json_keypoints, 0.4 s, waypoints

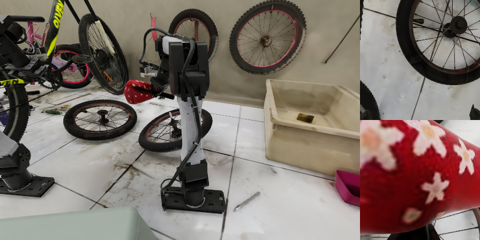R 366 -124 248, 25 40 -88, 93 -35 10, 23. L 274 356 327, 50 2 -87, 1 -100 -2, 92. Camera -331 -301 494, 87 9 -48, 10 -100 -1
{"right": {"points": [336.0, -171.5, 354.2, 345.6, -116.2, 246.0, 385.7, -131.2, 250.5]}, "left": {"points": [214.4, 353.5, 431.0, 275.2, 300.5, 326.0, 273.5, 412.2, 328.1]}}

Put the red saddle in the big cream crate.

{"right": {"points": [337.0, -318.1, 421.6, 391.8, -262.8, 329.8, 405.5, -277.3, 331.4]}, "left": {"points": [214.4, 353.5, 431.0, 275.2, 300.5, 326.0, 273.6, 412.2, 328.2]}}
